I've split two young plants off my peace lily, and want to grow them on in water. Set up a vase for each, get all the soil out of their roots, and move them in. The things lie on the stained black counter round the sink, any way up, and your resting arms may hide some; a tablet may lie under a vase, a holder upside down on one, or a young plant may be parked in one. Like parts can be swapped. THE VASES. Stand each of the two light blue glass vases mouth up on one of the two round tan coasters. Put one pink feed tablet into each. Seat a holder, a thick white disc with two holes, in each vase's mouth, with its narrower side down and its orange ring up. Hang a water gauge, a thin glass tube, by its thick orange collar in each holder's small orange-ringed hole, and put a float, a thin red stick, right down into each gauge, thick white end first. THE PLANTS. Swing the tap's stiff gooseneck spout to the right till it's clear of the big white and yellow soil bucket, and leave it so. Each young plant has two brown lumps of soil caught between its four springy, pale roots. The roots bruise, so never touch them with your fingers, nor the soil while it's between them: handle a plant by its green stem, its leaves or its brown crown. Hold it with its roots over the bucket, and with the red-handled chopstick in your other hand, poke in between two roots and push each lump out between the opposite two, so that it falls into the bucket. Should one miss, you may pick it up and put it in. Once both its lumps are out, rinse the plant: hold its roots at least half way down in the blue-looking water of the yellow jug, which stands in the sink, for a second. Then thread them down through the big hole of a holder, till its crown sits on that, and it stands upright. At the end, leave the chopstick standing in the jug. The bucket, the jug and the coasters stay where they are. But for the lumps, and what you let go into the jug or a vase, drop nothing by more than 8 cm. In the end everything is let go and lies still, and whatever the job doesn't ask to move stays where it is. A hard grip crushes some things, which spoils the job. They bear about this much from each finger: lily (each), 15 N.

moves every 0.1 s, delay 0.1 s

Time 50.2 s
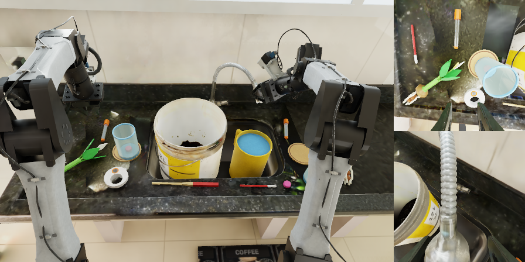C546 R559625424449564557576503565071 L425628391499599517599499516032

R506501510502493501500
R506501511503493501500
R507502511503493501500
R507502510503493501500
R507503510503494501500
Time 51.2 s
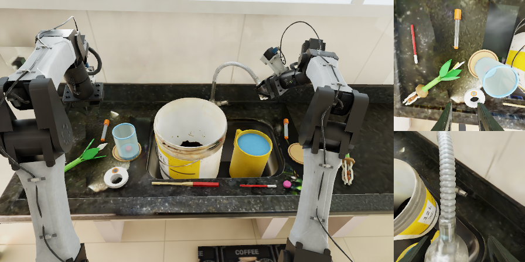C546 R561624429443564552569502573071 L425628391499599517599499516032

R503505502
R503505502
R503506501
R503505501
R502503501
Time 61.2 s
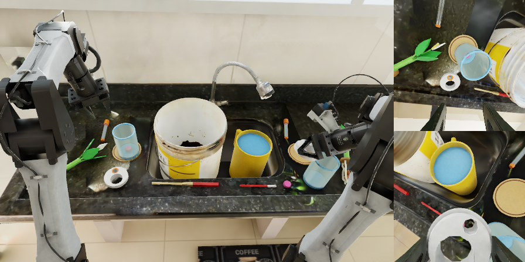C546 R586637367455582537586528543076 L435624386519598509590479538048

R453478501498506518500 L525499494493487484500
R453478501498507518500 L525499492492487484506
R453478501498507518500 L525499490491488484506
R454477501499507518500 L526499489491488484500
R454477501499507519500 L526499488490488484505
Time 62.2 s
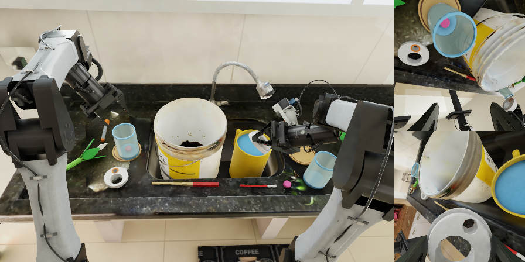C546 R550631370429561535570566529076 L449625381549587502564462567065

R454477497494507521500 L526483489495488484505
R455477496492506522500 L526484489494488484505
R456479495490506522500 L526485489494488484500
R456480494489506522500 L526485488494487484506
R456480493488506522500 L526484487493487484506
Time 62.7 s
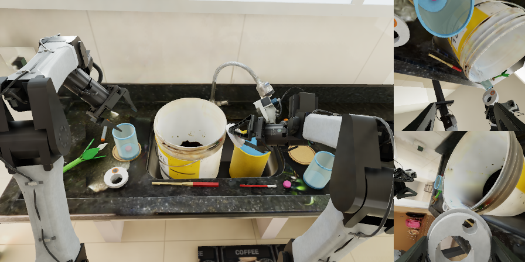C546 R531626372419544539555580525076 L456623378562578505547457577073

R457481492487506521500 L526483487493488484500
R459483493485506521500 L526484488493488484505
R460485495485506520500 L526485487493488483505
R462487498484507519500 L525485486492488483500
R463492500483508518500 L525484486491488483506
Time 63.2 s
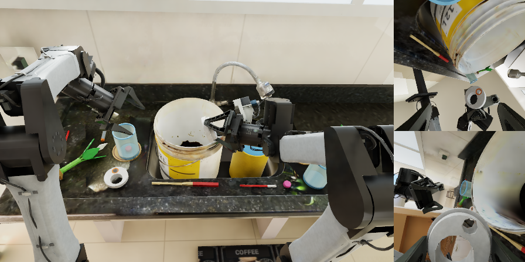C546 R511619370411523539533592522076 L464621376572568512528456585081

R465498503482509518500 L524484486491488483506
R468500506483509516500 L523485486491489484500
R481502508485509511500 L518487487491492486500
R486500509488509509500 L516488488492493488505
R488496510493509509500 L515490489493494489505
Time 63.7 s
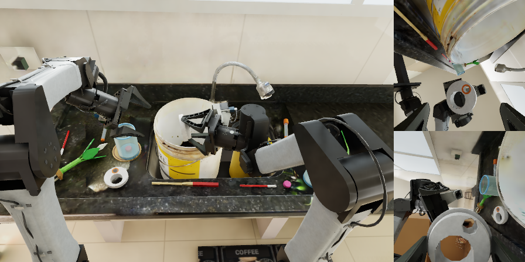C546 R496618369408510538514599508076 L470618374580558518510458590088

R486495508495508508500 L515490488494495490500
R489498508495508507500 L513490488494495490500
R493496509496508506500 L511491489495496491500
R496496509497507505500 L510491489495497492500
R496495509498507504500 L510492489495498493500
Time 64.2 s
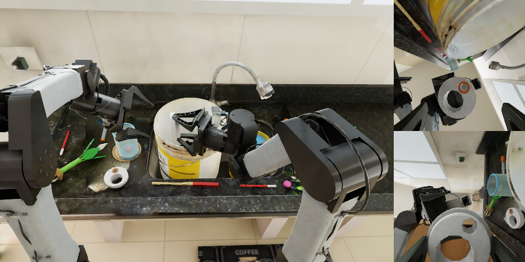C546 R489617369409504541505600501076 L473617373583552522501461592092

R496494509500506504500 L510492490496498494500
R495492508501506504500 L509493490497498494500
R496492509501506504500 L509493490497498494500
R498491509501506503500 L507494490497499495500
R501491510502505502500 L506494490497500495500
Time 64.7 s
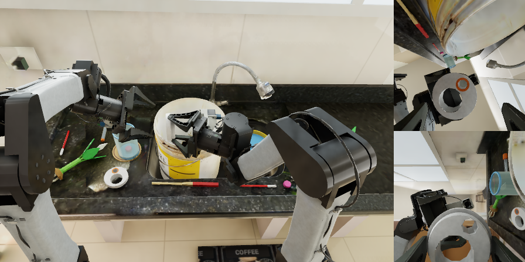C546 R486618369409502542501600498076 L475616373584550523496463593092

R503490510503505501500 L505494491498501496500
R503490509503505501500 L505495491498501496500
R503490509503505501500 L505495492498501497500
R503490509503504501500 L504496493498500497500
R502490507503503501500 L503497495
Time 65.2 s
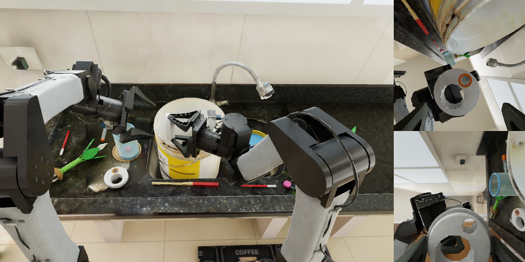C546 R486618370410502544500600497076 L476615371585548523495464593092

R501490506503502501500 L502499497
R501492504503502501500
R501494502
R501496501
R501496500
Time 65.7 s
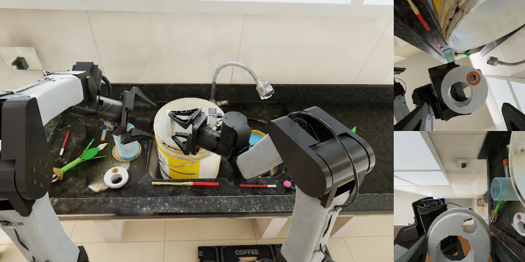C546 R486617372411501546500600498076 L476615370586547522494466594092

R501496500
R500496500
R500497499
R500497499
R500498499
hold
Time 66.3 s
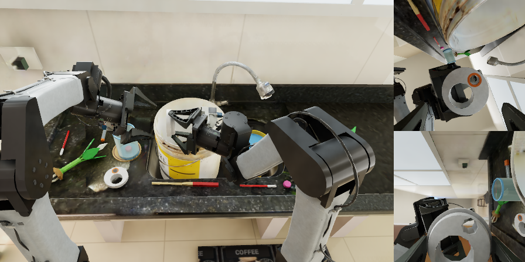C546 R486616372411500546499600499076 L476615370586547522494466594092

hold
L508502501
L514504503
L517505502499498500500
L510504501497497500500
L507504500496497500500
L506504502497497501500
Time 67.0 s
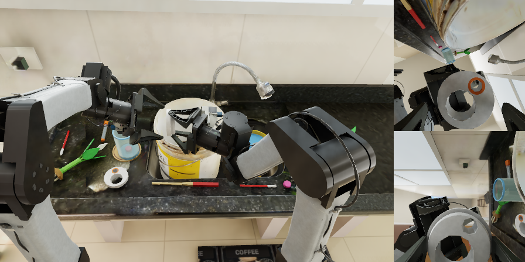C546 R486616372411499546499600499076 L482616371586545523494463593092

L507504502498497501500
L506504502498497501500
L505504502498497501500
L506504502497497501500
L505504502498498501500
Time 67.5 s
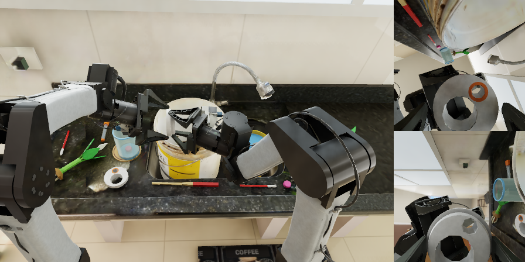C546 R486616372411499546499600500076 L486617372586544524493464593092

L502503502498498502500
L499502502499498502500
L498502502
L498502502
L498501502
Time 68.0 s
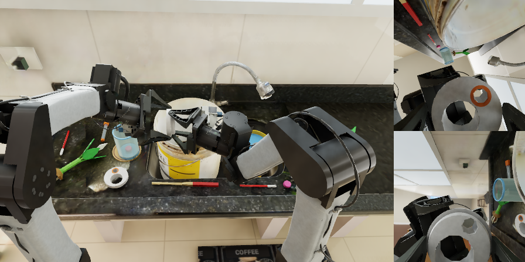C546 R486616372411499546499600500076 L487617372586545524492465593092

L499501501
L499500501500499501494
L499500501500499500494
L500500500500500500488
L500500500500500500488
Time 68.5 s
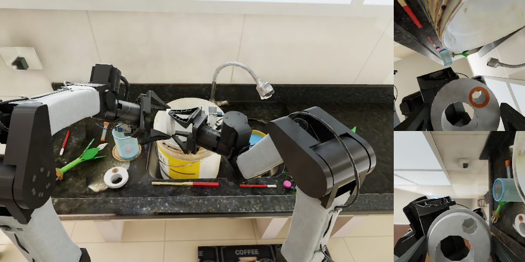C546 R486616372411499546499600500076 L486618373585546525491465593084

L500500499500500500488
L500500500500500500488
L500500500500500500494
L500500500500500500494
L500500500500500500494
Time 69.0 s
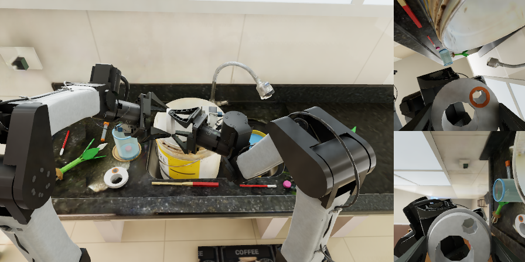C546 R487616372412499547499600500076 L487618372585546525491465593076

L500500500500500500504
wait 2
R500501500499500500517
R500501500499500500517
R500501500499500500510
hold
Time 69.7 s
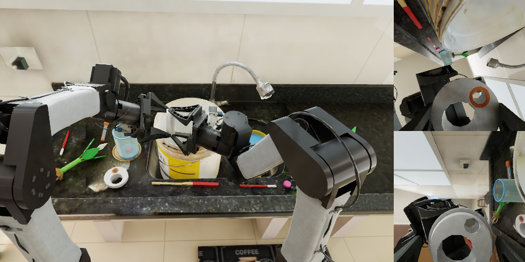C546 R487615372412499547499600500091 L486618373585546525491465593076

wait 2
R512502499
R520502497
R524501496
R518500497
R515500496
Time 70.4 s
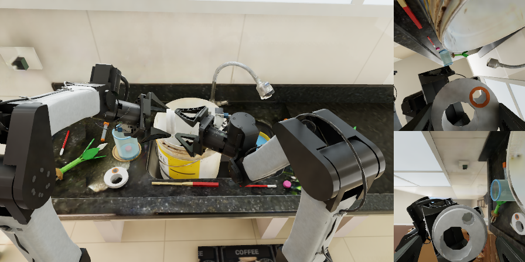C546 R492616371412500548499600499091 L486618373585546525491465593076

R513501495
R514501496
R512500496
R511501497
R511501497
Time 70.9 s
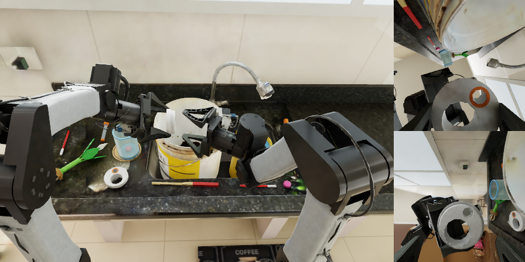C546 R496615370412499547499600500091 L486618373585546525491465593076

R511501497
R510501497
R507501498
R504501499
R503501499
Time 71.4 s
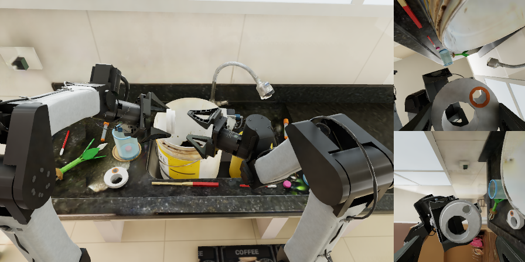C546 R499615369411499547499600500091 L486618372585546525491465593076

R503501499
R503501500
R503501500
R503501500
hold
hold
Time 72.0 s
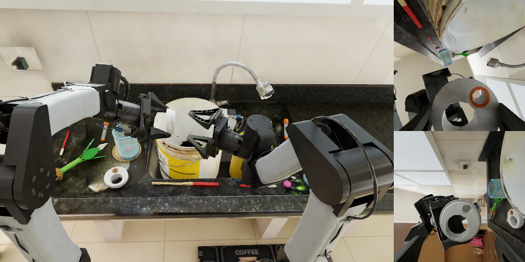C546 R500615369411499546499600499091 L486618372585546525491465593076

hold
hold
L493503503503504506500
L487505505507508511500
L482506513514512516500
L478512520518514519500
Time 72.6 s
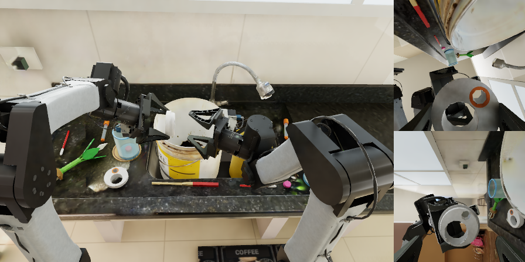C546 R500616369411499546499600499091 L486617370584550520498467594076

L474518520518514521500
L473519520519515522500
L473518519518515523500
L473518519517515523500
L472520518516515523500
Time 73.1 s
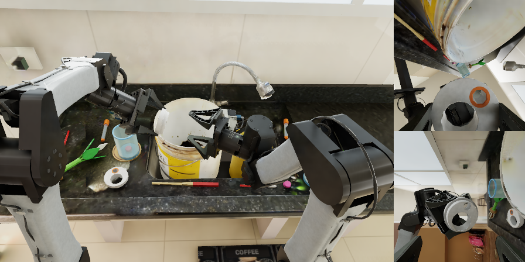C546 R500616369411499546499600499091 L480619374575564515523453585076

L471521517515515523500
L470521516514515523500
L469521516514515524500
L469521516514515524500
L469521515513515524500
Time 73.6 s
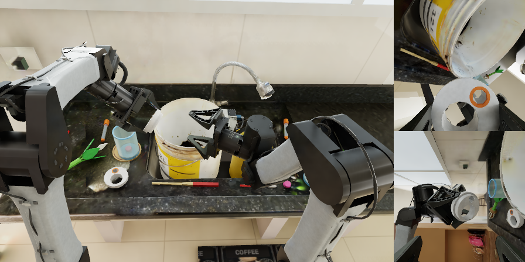C546 R500616369411499546499600499091 L473622378561578516550446568076

L469521514512515524500
L469520514511515524500
L469520515511515525500
L469519516511515525500
L469518517512515525500
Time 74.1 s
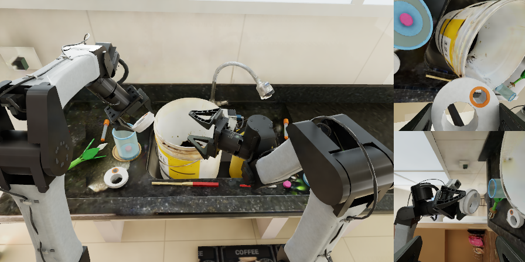C546 R500616369411499546499600499091 L465625381544587520573452548076

L469518516512515525500
L469519514511515525500
L469521509509515525500
L469519507509515526500
L469516507510515526500
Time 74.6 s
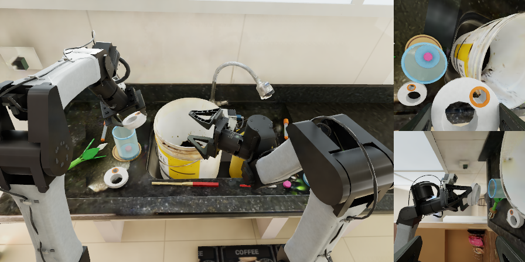C546 R500616369411499546499600499091 L457629387527592530590465526076

L469511507511515526500
L468507506511515526500
L470508506509513523500
L474511504506510520500
L478513503503508517500
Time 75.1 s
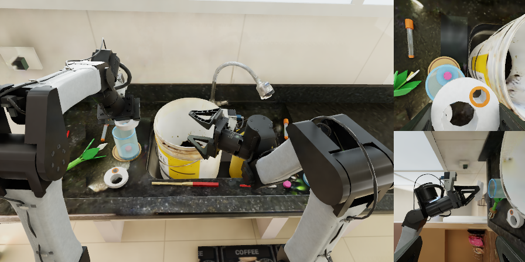C546 R500616369411499546499600499091 L450634390512591540599485505076

L480510501502505514500
L483508502501503511500
L485510501499501509500
L487511501499500507500
L488514502498499506500
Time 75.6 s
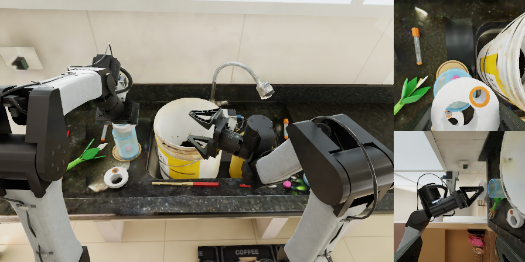C546 R500616369411499546499600499091 L448636391507590542600494498076

L488517501497499506500
L488517500496499506500
L488517500496499505500
L489517500496499505500
L489517500496499505500
L489516500496499505500
L489516500496499505500
L490513500497499504500
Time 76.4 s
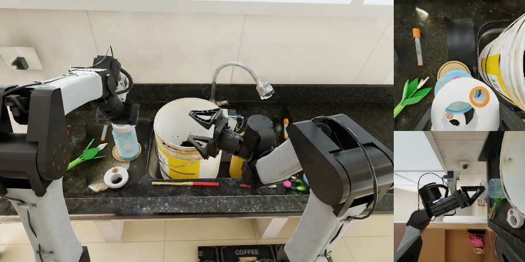C546 R500616369411499546499600499091 L447638391505591542600495498076

L492506501499499503500
L494501501
L497500501
hold
hold
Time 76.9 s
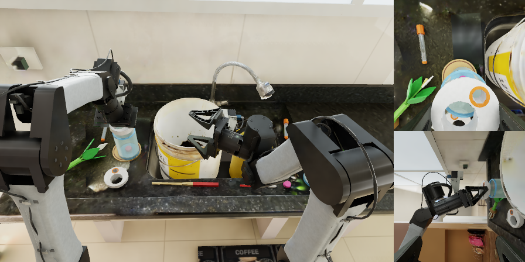C546 R500616369411499546499600499091 L445640391502592540600499498076

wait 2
L501504500
L501507500499500500500
L501510499
L501512498497500500500
L501512498496500500500
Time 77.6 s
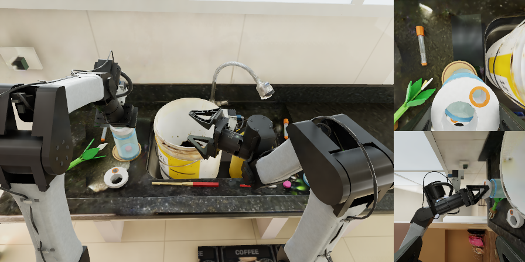C546 R500616369411499546499600499091 L445642392502592540600499498076

L502512498497500500500
L502507499
L502503499
L502504500
L502504501
L502504501
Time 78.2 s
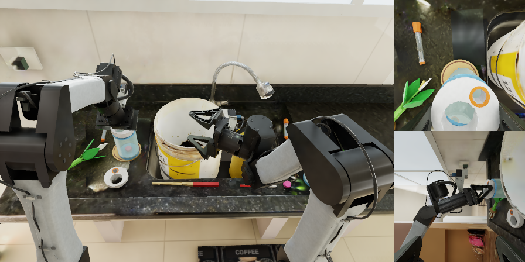C546 R500616369411499546499600499091 L445645392501592538600499499076

L502504501
L502504502
L502503502
L502502501
L502502501
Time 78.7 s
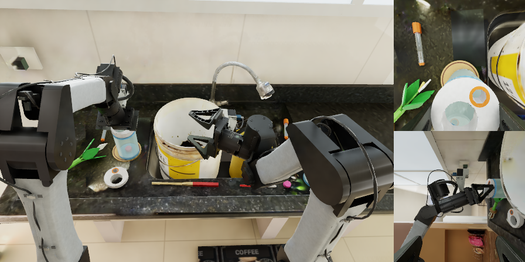C546 R500616369411499546499600499091 L445645393501592539600499499076

L502502501
L502502501
L502501500
L502502499
L502501499
L502501499
L502501499
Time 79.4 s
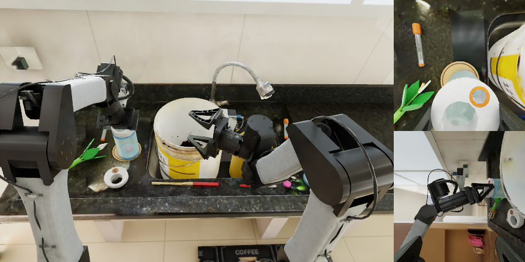C546 R500616369411499546499600499091 L445645393501592538600499499076

L502501499
L501501499
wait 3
L500501499501500500514
L500501499501500500513
L500500499501500500508
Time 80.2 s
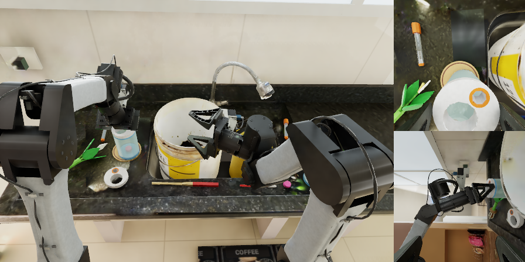C546 R500616369411499546499600499091 L445646393501593538600499499084

hold
hold
L500497500
L500496501
L500495501
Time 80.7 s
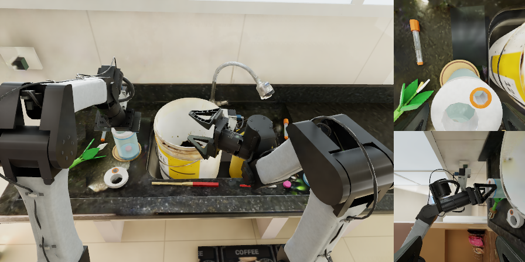C546 R500616369411499546499600499091 L445647393501593537600499499088

L500495501
L500495501
L500495500
L500494501
L500494501
L500495501
L500496501
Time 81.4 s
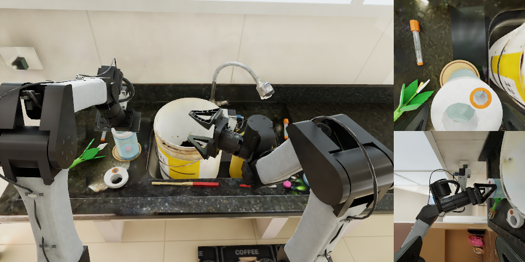C546 R500616369411499546499600499091 L445647393501593538600499499088

L500497500
hold
hold
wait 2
L500502498507500500500
L500503495514500500500
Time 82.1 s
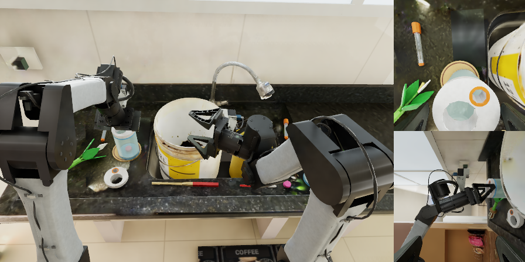C546 R500616369411499546499600499091 L445646393501591540600499499088

L500509491518500500500
L500515490519500500500
L500521489518500500500
L500526487517500500500
L499526488517500500500
